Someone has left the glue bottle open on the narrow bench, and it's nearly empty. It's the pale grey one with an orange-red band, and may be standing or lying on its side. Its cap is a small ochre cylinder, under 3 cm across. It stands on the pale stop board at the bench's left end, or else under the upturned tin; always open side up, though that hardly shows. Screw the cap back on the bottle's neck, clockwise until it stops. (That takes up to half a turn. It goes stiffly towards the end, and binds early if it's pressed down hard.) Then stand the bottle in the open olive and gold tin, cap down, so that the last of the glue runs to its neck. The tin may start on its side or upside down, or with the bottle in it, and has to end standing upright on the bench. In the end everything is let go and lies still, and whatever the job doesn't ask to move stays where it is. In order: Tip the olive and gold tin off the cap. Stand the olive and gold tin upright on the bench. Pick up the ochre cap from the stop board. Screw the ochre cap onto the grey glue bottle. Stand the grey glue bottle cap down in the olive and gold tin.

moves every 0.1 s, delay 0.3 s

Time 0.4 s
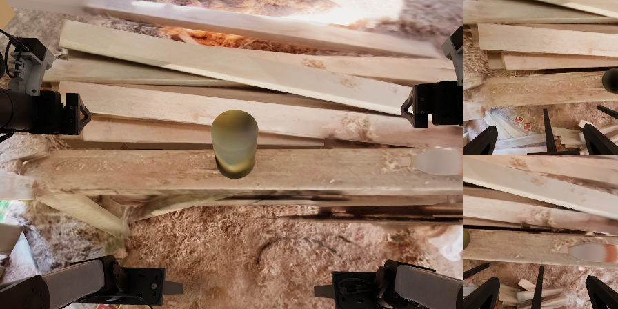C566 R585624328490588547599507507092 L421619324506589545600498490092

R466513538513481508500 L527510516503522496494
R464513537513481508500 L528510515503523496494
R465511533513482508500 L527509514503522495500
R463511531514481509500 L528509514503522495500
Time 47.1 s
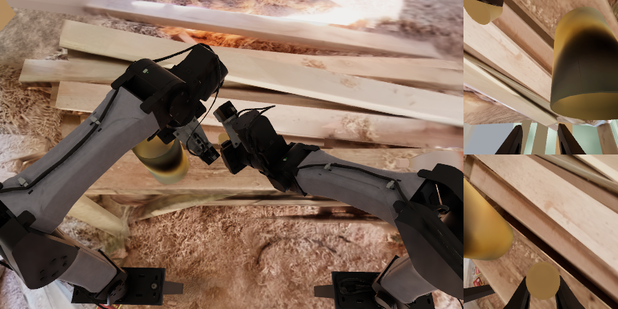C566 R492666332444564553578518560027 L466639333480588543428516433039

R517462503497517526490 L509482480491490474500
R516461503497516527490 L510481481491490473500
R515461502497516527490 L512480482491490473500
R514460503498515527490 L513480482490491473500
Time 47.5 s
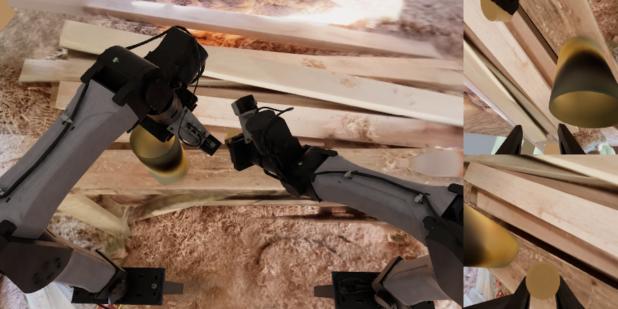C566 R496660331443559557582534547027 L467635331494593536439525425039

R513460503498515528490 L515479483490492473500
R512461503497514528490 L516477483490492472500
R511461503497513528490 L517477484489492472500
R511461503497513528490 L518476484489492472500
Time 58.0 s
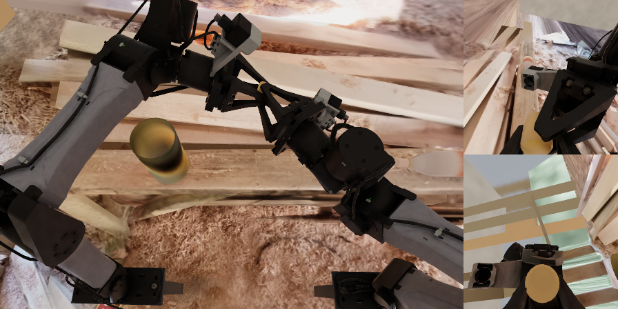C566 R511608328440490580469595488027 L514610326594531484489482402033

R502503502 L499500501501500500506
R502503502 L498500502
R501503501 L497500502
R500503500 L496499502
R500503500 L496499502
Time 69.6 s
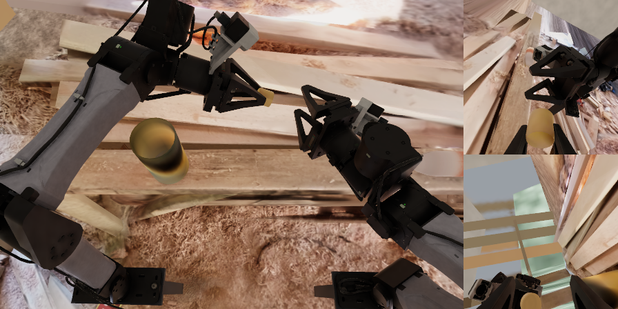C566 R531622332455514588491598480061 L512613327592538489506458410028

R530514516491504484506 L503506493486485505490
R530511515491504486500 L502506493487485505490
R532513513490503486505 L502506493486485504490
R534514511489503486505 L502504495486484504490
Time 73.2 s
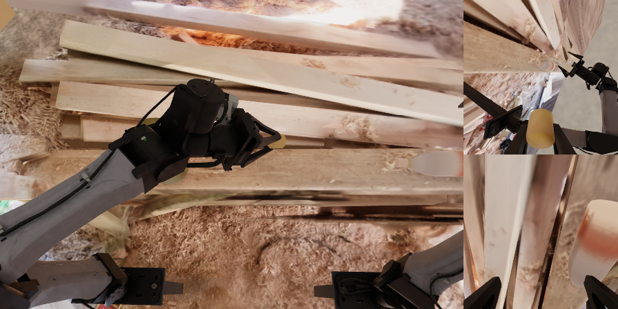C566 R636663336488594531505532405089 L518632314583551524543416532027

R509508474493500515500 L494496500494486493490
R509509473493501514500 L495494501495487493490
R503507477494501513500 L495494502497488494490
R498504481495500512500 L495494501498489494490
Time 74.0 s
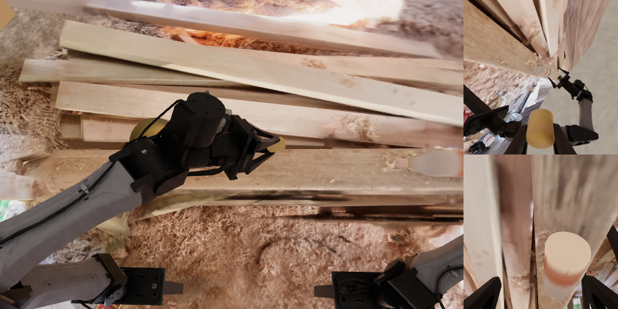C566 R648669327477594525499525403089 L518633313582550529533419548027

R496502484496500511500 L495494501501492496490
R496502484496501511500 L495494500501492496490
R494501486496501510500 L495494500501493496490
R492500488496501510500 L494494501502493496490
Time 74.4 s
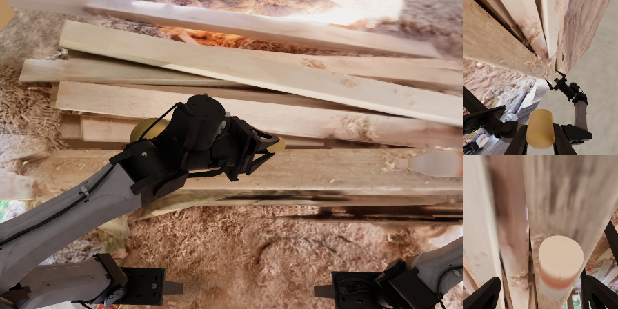C566 R650671325475594524498524403089 L518633313581549531530419551027

R490499490496500509500 L494494502502494497490
R490499490497500509500 L494494501503494497490
R489499490497500509500 L496494501502495497490
R490499490497500509500 L498496502502497498490
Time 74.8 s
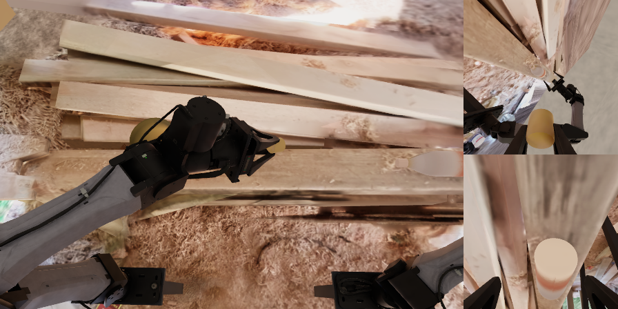C566 R651671324473593524497524403089 L517633313581549532527420553027

R490500491497501508500 L499499502
R491499492497500506500
R491499494497500505500 L500502500
R494499496498500503500
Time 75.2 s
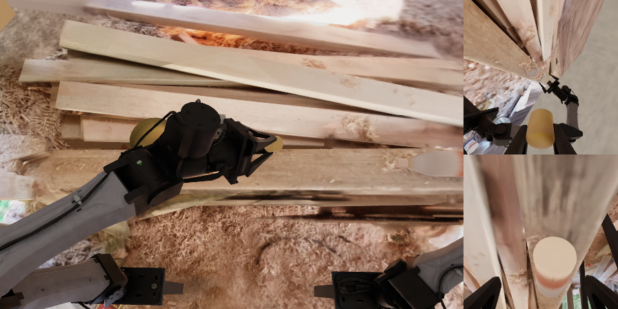C566 R651671323471593523496523403089 L516631313581546536523418552027

R497500498
hold
hold
hold
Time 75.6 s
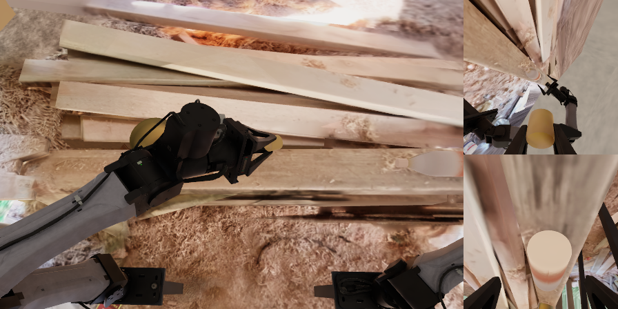C566 R649671322466592521495521402089 L516631313581546537523418552027

R496508500
R492515501498500500500
R488523501
R490523505499501497500
R494520508500501495500
R498513511502501493500
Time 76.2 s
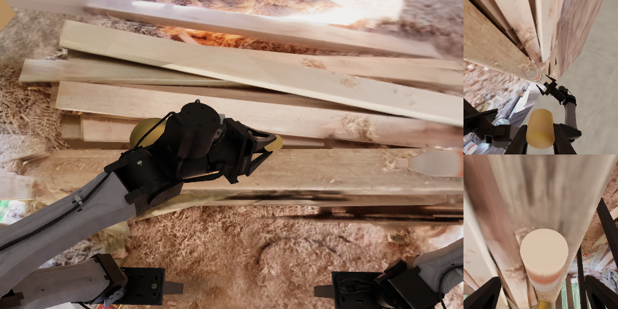C566 R646674320463591519494518402089 L516631313581546537523418552027

R501508511503501492500
R502506509502501492500
R502503509502501492500
R502501509502500492500
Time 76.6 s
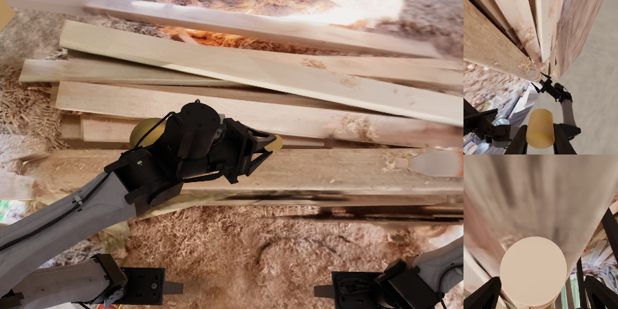C566 R642682320460590516494515401089 L516631313581546537523418552027

R501502508502500493500
R501502507502500493500
R502500507502501493500
R503498507502501493500
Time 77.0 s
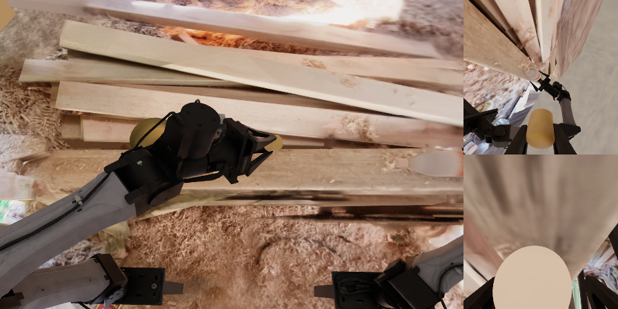C566 R641685320461590516493515401089 L516631313581546537523418552027

R504495507502500493500
R504494506502500493500
R504494506502500493500
R503494506502500493460
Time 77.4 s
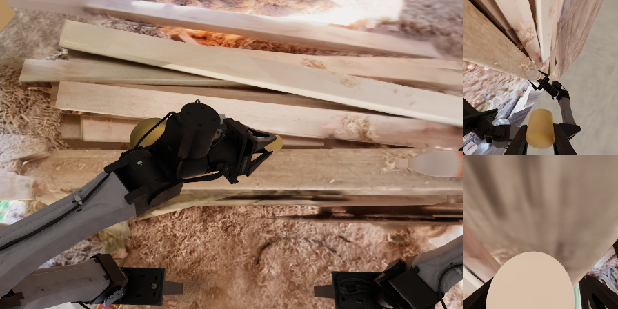C566 R641687320461591516493515401089 L516631313581546537523418552027

R504494505502500494460
R504495503501500495460
R504497500500501497460
R501499499499500499460
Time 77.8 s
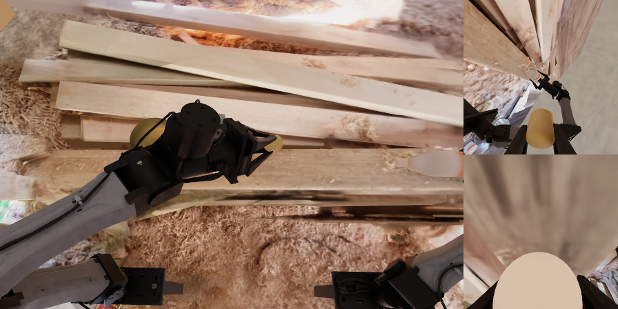C566 R641686322464592518494517402062 L516631313581546537523418552027

R500499499499500500460
hold
hold
hold
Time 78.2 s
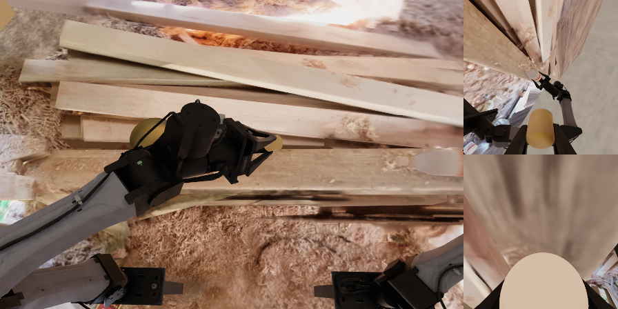C566 R642686322467593518494517402062 L516631313581546537523418552027

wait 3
R499490500
R498482500
R492472507503500501490
R485466513506500501490
R474468521510501503490
R466474528513501505490
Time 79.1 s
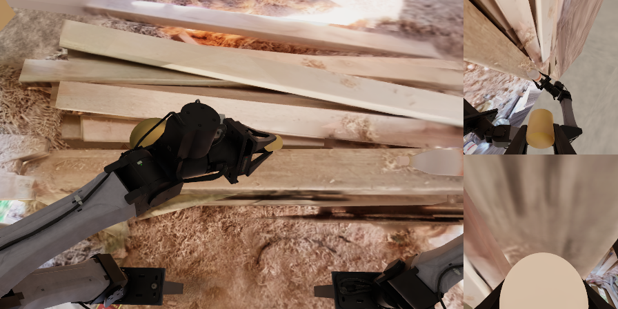C566 R642683323467593518494517402062 L516631313581546537523418552027

R464483528513501507490
R462492529514501509490
R464494532516502508490
R463493534519502508490
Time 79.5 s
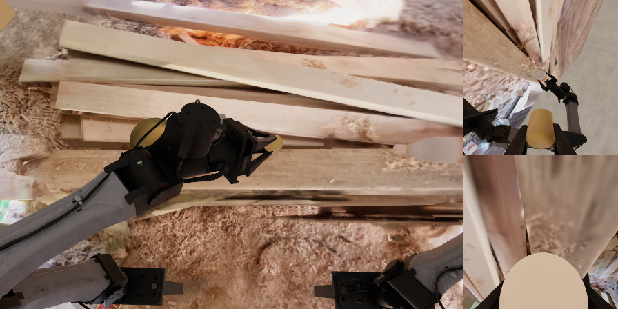C566 R633674328467591524496524403062 L516631313581546537523418552027

R475492530517502506490
R475489530518501506490
R472489529518500507490
R462488528519499508490
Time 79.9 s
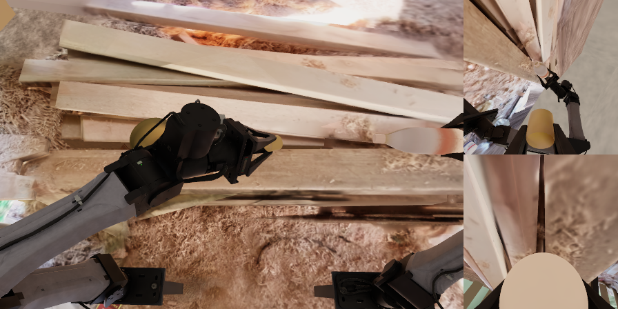C566 R621673334461586532495533406062 L516631313581546537523418552027

R470488525516499507490
R470486523517498508490
R469485522518498509490
R460485520519497511490
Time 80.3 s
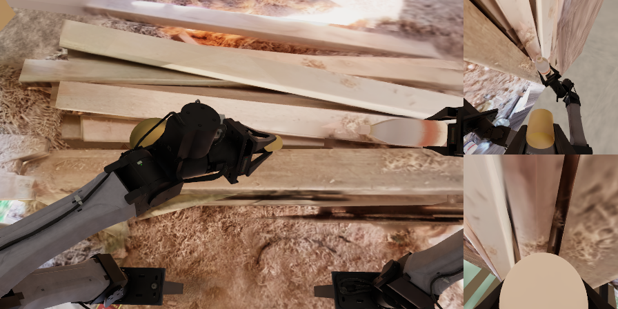C566 R611671339456580540494542409062 L516631313581546537523418552027

R468486518516497509490
R468484517517496510490
R467483515518495511490
R459482511518494513490
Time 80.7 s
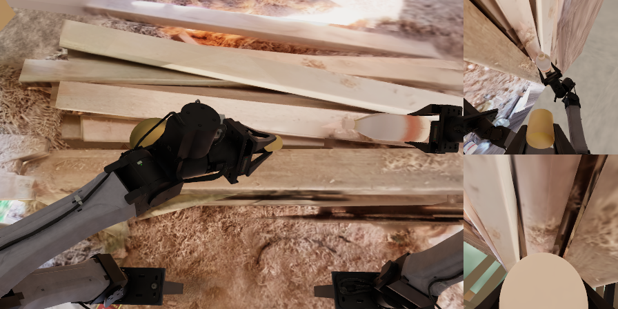C566 R600669341449573546493549413062 L516631313581546537523418552027

R466483511516494511490
R467481509516494511490
R466480506517494512490
R457480502517492514490
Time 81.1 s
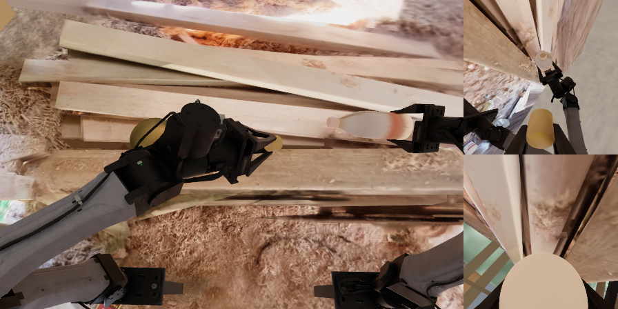C566 R591667342443566549492555417062 L516631313581546537523418552027

R467481504515493512490
R471480503515492511490 L503501501
R474481501515493511490 L506501501
R471483497514492511490 L507501501
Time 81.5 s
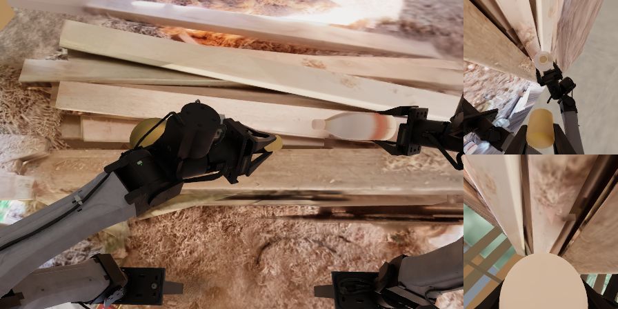C566 R578664340433555550492561421062 L516631313581546537523418552027

R472483497513492511490 L508499502
R480484501512493509490 L506495503
R484485501511494508490 L507494504
R486486500511495508490 L507493504501498498490
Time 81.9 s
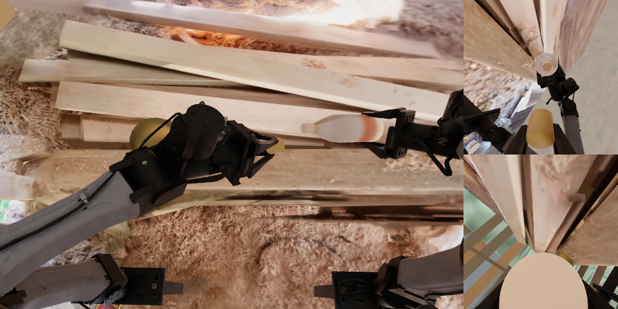C566 R570662338427548549492565425062 L518634312580548535525419553027

R486487499510495508490 L507493505501498498490
R487487499510495507490 L506493505501497497490
R488487500510495507490 L505494506501497497490
R488488500510495507490 L506494506501497497490
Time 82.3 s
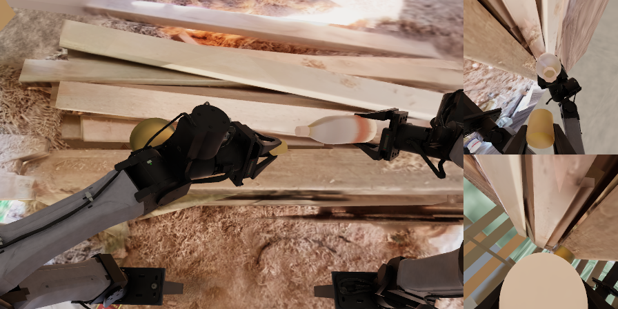C566 R567661337424543549491567426062 L519634312580549534526419553027

R488488499509495507490 L506494506501497497490
R491489500509495506490 L506492506501498497490
R494489501508496505490 L505489506502498496490
R496490502508496504490 L504489506502498496490
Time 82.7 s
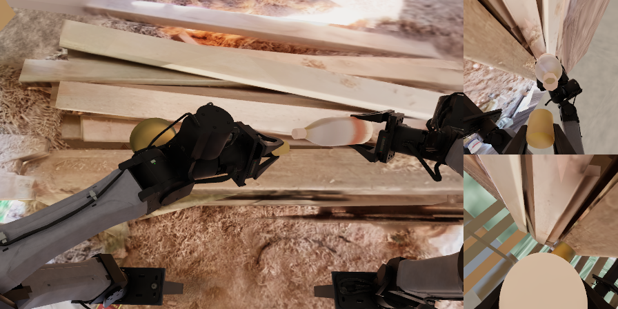C566 R564660336422540548490568427062 L520635312580550535527420553027

R496490502508497504490 L503490505501498496490
R496490502508497504490 L503490505501497496490
R496490502508497504490 L503491505501498496490
R497492502507497504490 L502493504501498497490
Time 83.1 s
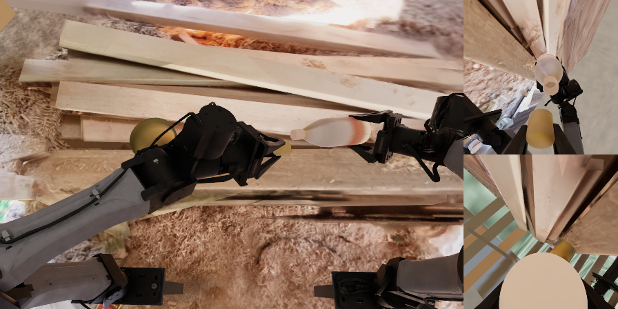C566 R563660336421539548490568428062 L521635313580550535527420553027

R497494502505498503490 L501497502
R499496501503498502490
R500499501
hold
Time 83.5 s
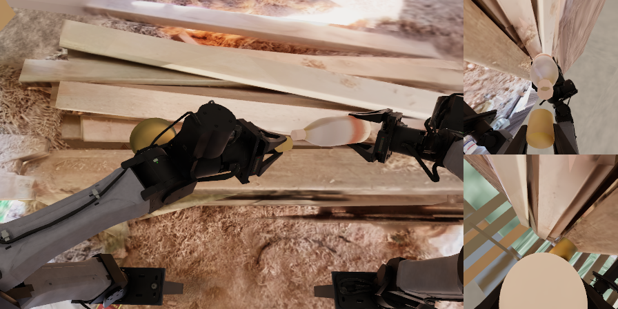C566 R562657336419534548490572432062 L521633314581547537523418553027

R501502501
R501502501
R501502501
R501502501
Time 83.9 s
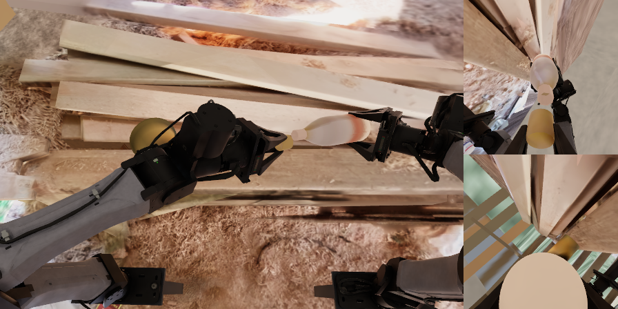C566 R562656336418532548489573433062 L521633314581546537522418553027

R501502501
R501502501
R501502501
R501502501
hold
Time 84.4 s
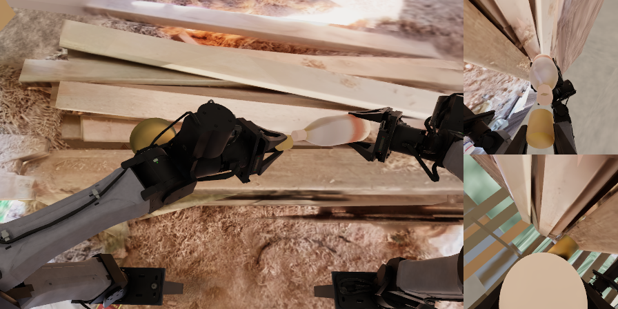C566 R562657336418532548490573433062 L521633314581546537522418553027

hold
hold
hold
hold
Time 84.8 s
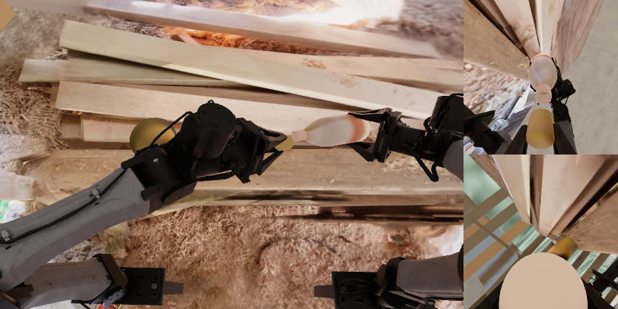C566 R562657336418532548490573433062 L521633314581546537522418553027

hold
hold
L501502502
L503503504
L504503506
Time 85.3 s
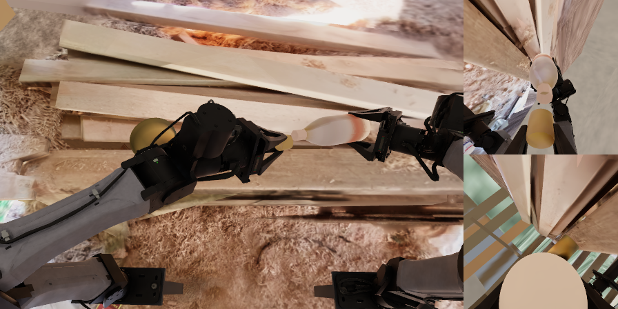C566 R562657336418532548490573433062 L521633314581546537522418553027

L505502508
L505498510
L505494509
L506491509502501497490
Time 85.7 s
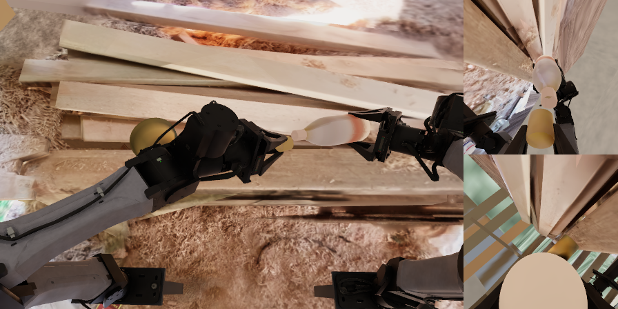C566 R562657336418532547490573432062 L522636314580548536524420554027

L506490510503501497490
L505490509503501497490
L503490508503500498490
L501490507502500498490
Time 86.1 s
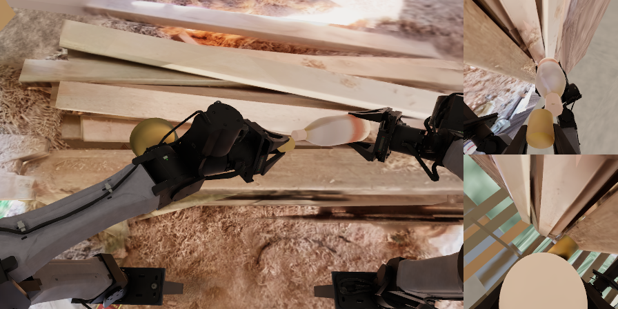C566 R562657336418533547490573432062 L523637316579549536525420555027

L501490507502500498490
L501491506
L500492506
L500494505
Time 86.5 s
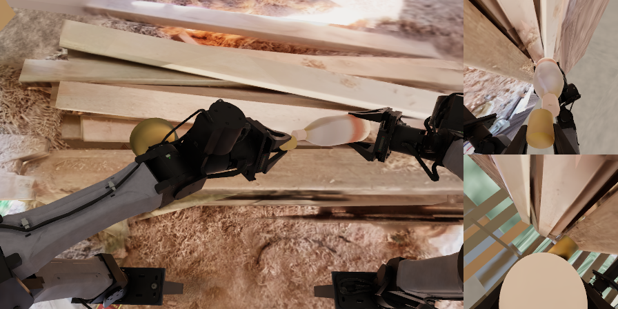C566 R562657336418533548490573432062 L524636316580548536524419554027

L500496503
L501498501
hold
hold
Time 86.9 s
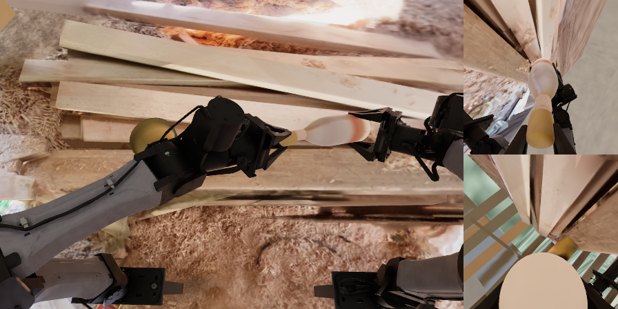C566 R562657336418533548490573432062 L524635318580547538523419554027

hold
hold
hold
L501500501
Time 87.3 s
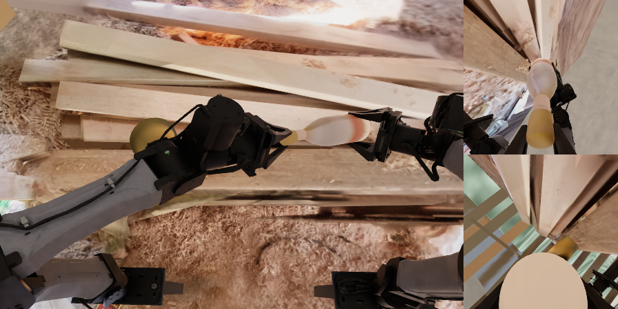C566 R562657336418533548490573432062 L524634318580547537523419553027

L501500502
L503501503
L504502503
L505503503
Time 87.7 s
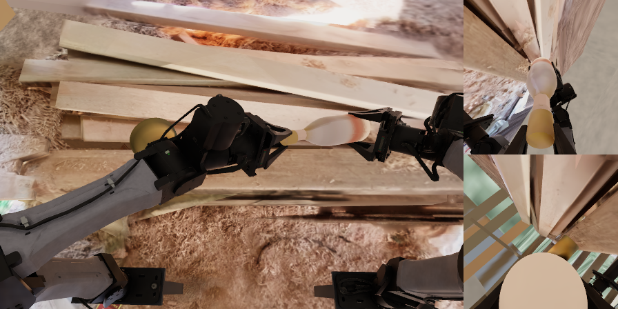C566 R562657336418533548490573432062 L524634318580547537523418553027

L506503503
L508503504
L509503503
L507502502
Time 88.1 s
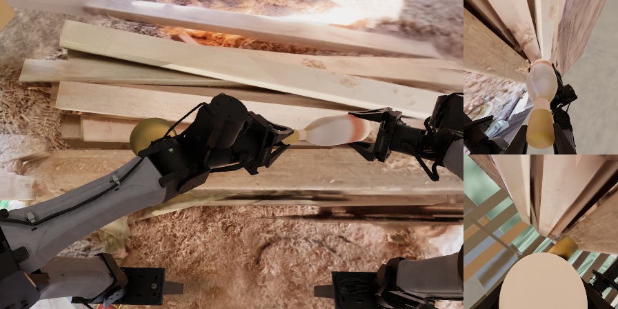C566 R562657336418533548490573432062 L525635319580547537523419553027

L507501502
L508501502
L510502503
L510502503
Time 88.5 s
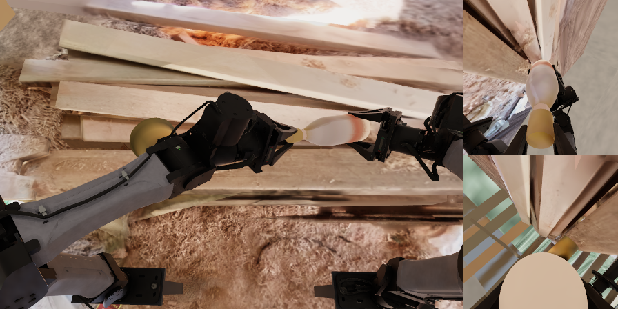C566 R562657336419533548490573432062 L527637320580547536524419553027

L509503504
L506503504
R498499499 L505502504
R497498499 L504502503
